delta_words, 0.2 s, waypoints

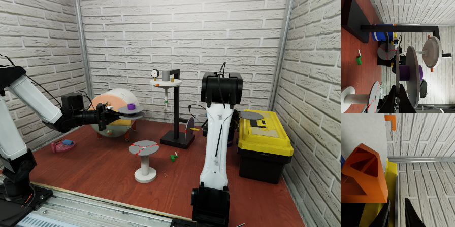R 304 281 789, 72 0 69, 0 -100 1, 22. L -212 261 735, 98 1 20, 0 -100 1, 4. Camera 462, 0 32 95, 100 0 0

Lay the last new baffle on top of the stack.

R right 1 tipaway 0 close 10 L right 0 tipaway 0 close 4
